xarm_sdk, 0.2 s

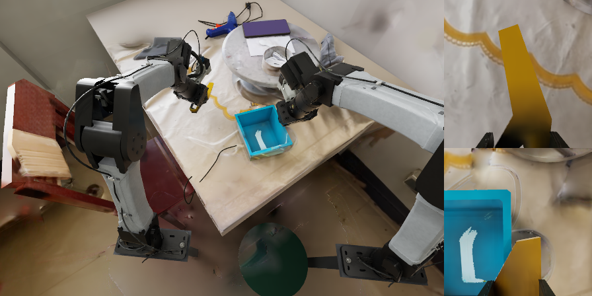R 385 -63 99, 32 12 -94, 34 -94 0, 36. L 478 230 70, 40 -23 -89, -44 -90 3, 46. Camera -29 85 658, 46 7 -88, 9 -100 -4
right.set_servo_cartesian([385.2, -62.6, 98.8, -179.8, -19.6, 19.8])
right.set_gripper_position(328)
left.set_servo_cartesian([478.1, 229.7, 70.2, 178.0, -27.4, -25.3])
left.set_gripper_position(421)

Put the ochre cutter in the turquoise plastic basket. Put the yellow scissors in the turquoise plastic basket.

right.set_servo_cartesian([371.5, -21.7, 119.9, -180.0, -22.8, 18.8])
right.set_gripper_position(2)
left.set_servo_cartesian([441.8, 221.3, 99.5, 179.4, -28.4, -23.6])
left.set_gripper_position(1)
